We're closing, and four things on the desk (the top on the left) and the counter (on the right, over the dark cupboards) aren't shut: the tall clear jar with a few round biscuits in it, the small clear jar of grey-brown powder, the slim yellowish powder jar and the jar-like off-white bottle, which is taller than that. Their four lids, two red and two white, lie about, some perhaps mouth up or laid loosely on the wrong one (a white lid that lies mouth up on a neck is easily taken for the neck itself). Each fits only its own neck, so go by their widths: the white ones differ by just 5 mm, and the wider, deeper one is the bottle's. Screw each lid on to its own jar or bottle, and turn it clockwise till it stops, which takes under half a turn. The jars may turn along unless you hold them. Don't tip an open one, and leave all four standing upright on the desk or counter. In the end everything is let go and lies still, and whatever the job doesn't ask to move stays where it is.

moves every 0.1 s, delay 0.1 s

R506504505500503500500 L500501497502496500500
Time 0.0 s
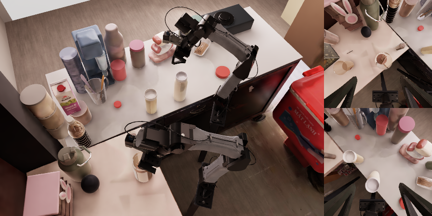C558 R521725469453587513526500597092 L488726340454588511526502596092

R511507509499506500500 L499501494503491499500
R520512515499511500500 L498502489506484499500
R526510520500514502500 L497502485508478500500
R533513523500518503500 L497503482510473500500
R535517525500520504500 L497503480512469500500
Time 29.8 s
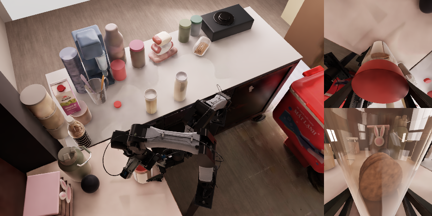C558 R484789344408499462462498592090 L484758346501600499420501560086

R500486500497501502500 L499505501500568498490
R500487501496501501500 L498502502501573499490
R499487501496501501500 L498502502502574499490
R498487500496501501500 L498502503502574499490
R498488499497501502500 L498502503502569499490
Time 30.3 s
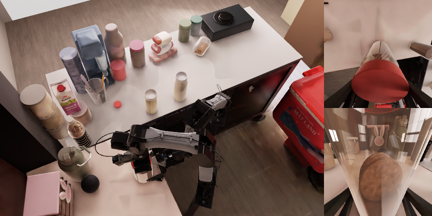C558 R484789345408500462462497592090 L485759345502600497489503599086

R498488499497500502500 L499502503502565498490
R498488499497500502500 L500502503502541498490
R499489498498500502500 L500502504503520498490
R499489497498499502500 L500502504503502498490
R499490497 L500502504503494499490
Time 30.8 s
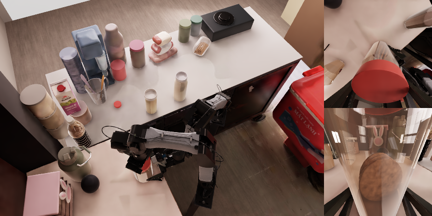C558 R484789345407500463463498593090 L484759345500600497543503590086

R499490497 L500502504503504498490
R499490497 L500502504503516498490
R499490497 L500502504503533498490
R499490497 L500502505503548498490
R499491497 L500502505502557497490
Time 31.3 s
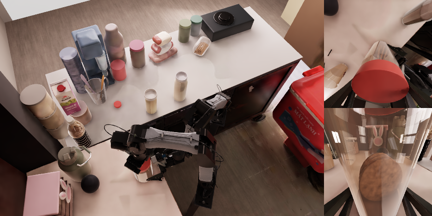C558 R484789345407500463463498593090 L484759345500600497557503582086

R500491497 L501502505502562497490
R500492497 L502502504502564497490
R500493496 L503503503501567496490
R500495495 L503503502501567496490
R501502495 L503503501500566497490
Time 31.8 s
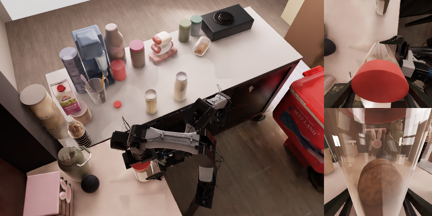C558 R483785345407497464464500593090 L483759345499600499596502527086

R501508496 L502503501500559497490
R501512497503498498500 L501503500499552498490
R501515498504499498500 L501503500499537498490
R502516499504499498500 L500502500499526498490
R502517501504500497500 L500502500499517498490
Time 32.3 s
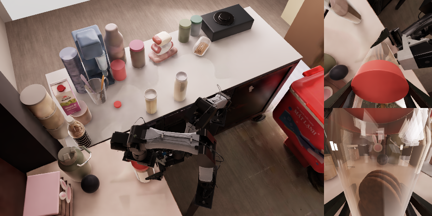C558 R483782344407494464463502593090 L484759345500600500597500474086

R501517501504500497500 L500502500499513498490
R501517501504499497500 L500502500499512498490
R501516501504499497500 L500502500499511499490
R502516501504499498500 L500502500499510499490
R502516501504500498500 L500502500499508499490
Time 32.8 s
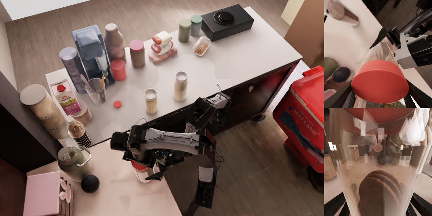C558 R483782344407494463463502593090 L484759345500600500594500467086

R502515501504500498500 L500502500499506499490
R502515502503500498500 L500502500499503499490
R501515502503500498500 L500502500499503499490
R502515502503500498500
R502514502503500498500
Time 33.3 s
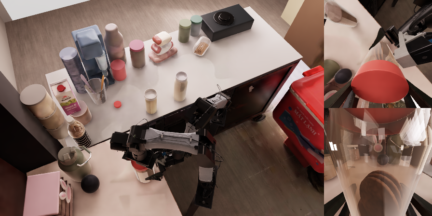C558 R483782344407493463463502593090 L484759345500600500593500463086

R502514502503500498500
R502514503503500498500
R502513503503500497500
R502513503504500497500
R502511503503500498500
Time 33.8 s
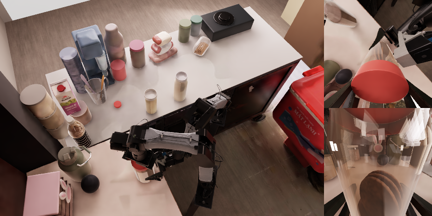C558 R483782344407493463463502593090 L484759345500600500592500462086

R502511502503500498500
R502511502503500498500
R502510502503500498500
R502509502502500498500
R501509502
R501508502
R501508502
R501508501
R501508502
R501508502
R501508501
R501508501
R501508501
R501508501
R501508502
R501507502502500498504 L501501500500499499507
R501508502
R502504503
R498481503494504503500 L500501499500492500500
R503480505496504502500 L499500499501491500514
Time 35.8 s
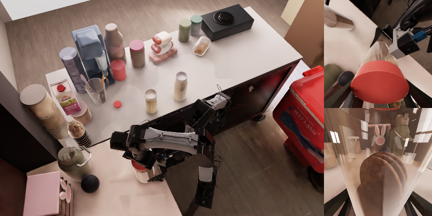C558 R485790344408500460460498592092 L484760345501600499589498454086

R507480508496504502500 L499500499501491500506
R516478511497504501500 L498499499501491502500
R523476513498505500500 L496493500501492505500
R530473515498505499500 L498487500501493504500
R532467517497506500500 L497483500501495504500
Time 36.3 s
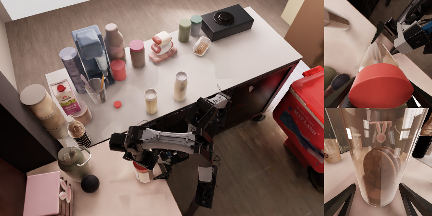C558 R492792347410506458457496590092 L485762345506600498590494457091

R533458523495508500495 L496474500501496505500
R534450525493509501495 L494467500501497506500
R530442527490511503494 L490443504503496517495
R524438528488513504494 L487422508505494528495
R518439530488514504494 L484419518508491532494
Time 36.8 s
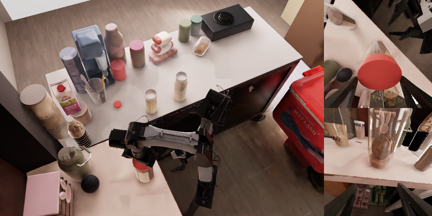C558 R511793356411520458455487588085 L484752346500600499592500461088

R515439532487515504494 L486424526510490531494
R511439532486516505495 L484448535513487522494
R509439532485517506500 L480468541515485515494
R506440533484518507500 L474486549517482510494
R505441534484518507500 L471499555518481505500
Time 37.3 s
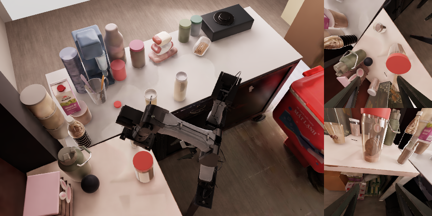C558 R521784369409525467462482591077 L476731358467594509590534474077

R503442535484518508500 L469514560519478500500
R502441535483518508500 L469521562520477498500
R501443535483519508500 L469528563521475496500
R501443535482519509500 L472535563521474494500
R500444535482519510500 L474544563521473492500
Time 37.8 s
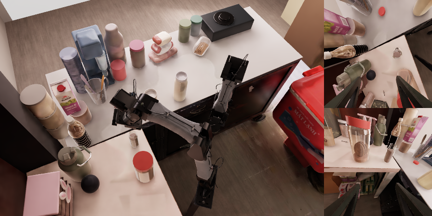C558 R525775381405524478473480594077 L462739384460589521592540504075

R501446537482519509500 L476549563521472491500
R501448537482519509500 L477552562521472491500
R501447536481518510500 L478554561521472491500
R501450535481518510500 L481555559521473491500
R501452535482517510500 L483555556521474492500
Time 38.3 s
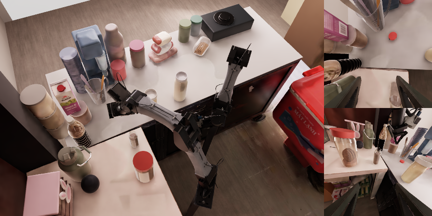C558 R527766392403520490486482597077 L450759411457585531586529541075

R501454534482517510500 L487553552520476493500
R501454534482516510500 L489552549519477493500
R501457532483516510500 L493548544517480493500
R501458530482515510500 L496544539516482494500
R501461527483514509500 L498535532513485496500
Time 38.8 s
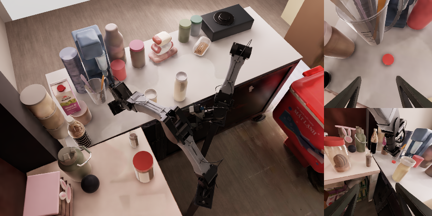C558 R528759401401516498496484599077 L445781434452577542574510567075

R501462525483513509500 L501529526510487497500
R499464520483512509500 L501518515506491498500
R499465516483511509500 L500511505502493498500
R499468514484510508500 L498505500501495499500
R499468513484510508500 L496503499500497501500
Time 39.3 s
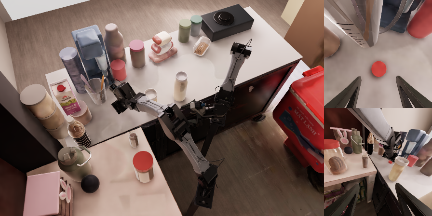C558 R529757405401515502500485599077 L446789443450575544566500575075

R499468513484509508500 L497503500
R499467512484509508500 L497503500
R498471510486508507500 L498503500
R498478508490507505500 L498502500
R499489505495504503500
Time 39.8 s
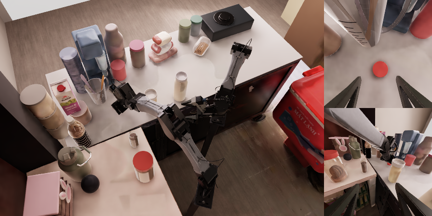C558 R529751407401510506506496600077 L445790442449575543565500576075

R500495503498502501500
R500498501 L500498501
L500498501
hold
hold
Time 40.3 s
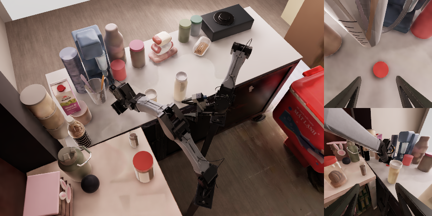C558 R529749408401508509509500600077 L445790442449574543565501576075

hold
hold
hold
L500501505
L500502509
L496507511
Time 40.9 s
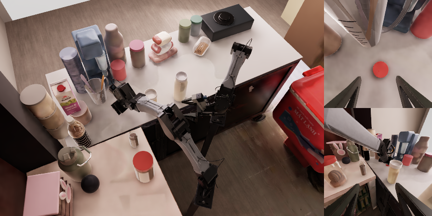C558 R529749408401508509509499600077 L445790442449575543565501576075

L493509512
L490510509
L489511506
L492509504
L494507502
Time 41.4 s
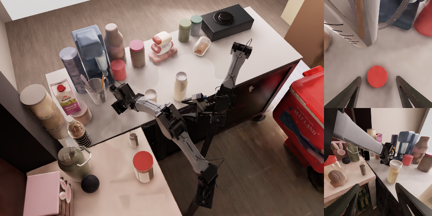C558 R529749408401508509509499600077 L444797446450575542565501576075

L494502501
L495502500
L496503499501499500495
L497503499500499500495
L498502499500499499494
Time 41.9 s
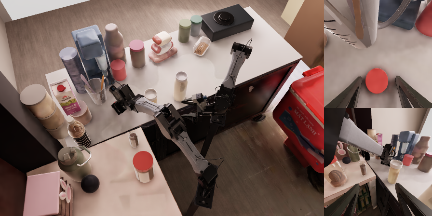C558 R529749408401509509509499600077 L443798447449574543565501576072

L497502498500499499494
L497502498500499499494
L497502499500499500494
L497501498500499500494
L498502498500499500494
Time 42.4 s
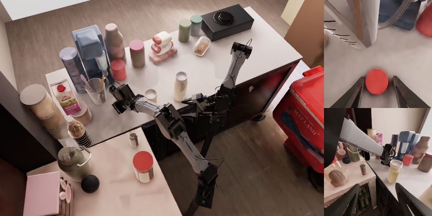C558 R529749408401509509509499600077 L443798447449574543565500576061

L498502498500499500494
L499501499500500500494
L499498499500500499494
L500496499500500499494
L501487500500500500494
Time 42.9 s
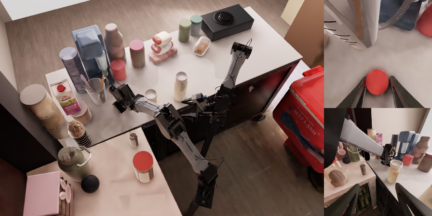C558 R529749408401509509509499600077 L443798447449574543565501576050

L500480501500500500494
L501473495501497499494
L501467491503495499494
L504456481505489498494
L507443470505484496495
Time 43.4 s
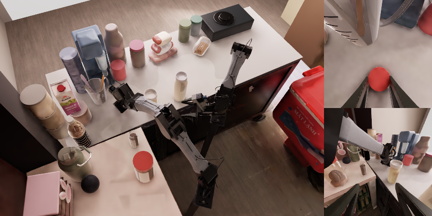C558 R529749408401509509509499600077 L444798445451578540563499578042

L508424459509474495495
L506408453513466496507
L510402450514459497500
L516404450514455498500
L524411452513453501500
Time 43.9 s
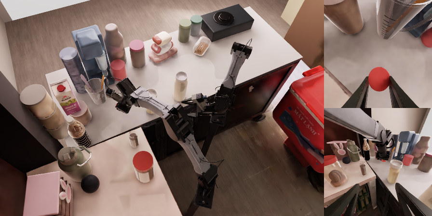C558 R529749408401509509509499600077 L451778429451584524532491594042

L527412455513452505500
L533411458513452511500
L538410459513451515500
L541423454509450518500
L541437449505448520500
